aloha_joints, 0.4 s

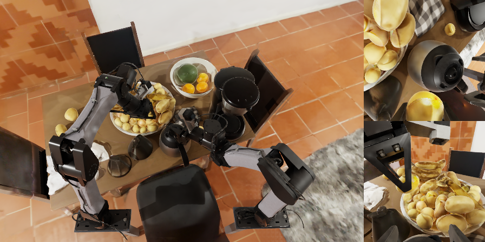R joints 39 96 42 48 -16 0, 332 30 185, 56 82 -11, 82 -56 -6, 59. L joints -17 107 105 -75 28 0, 357 124 195, 4 -49 -87, -35 -82 45, 36. Camera -103 4 934, 51 -1 -86, -2 -100 0
[-0.288, 1.871, 1.835, -1.310, 0.490, 0.005, 0.39, 0.686, 1.670, 0.727, 0.830, -0.287, 0.005, 0.65]

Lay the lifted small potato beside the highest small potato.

[-0.285, 1.878, 1.853, -1.336, 0.575, 0.047, 0.00, 0.715, 1.737, 0.792, 0.914, -0.348, -0.008, 0.66]
